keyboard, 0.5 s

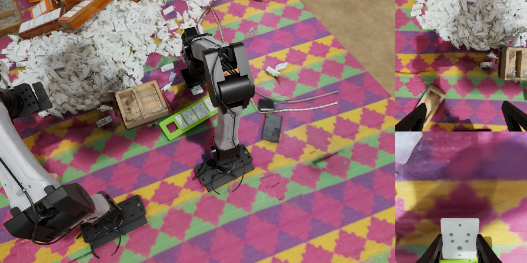R -3 815 574, -5 99 10, 93 1 37, 42. L -426 555 322, -21 89 41, 90 0 45, 95. Camera 864, 0 91 42, 100 -1 0

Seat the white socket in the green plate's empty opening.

R> a28 r22 s56 i2 q4 x14
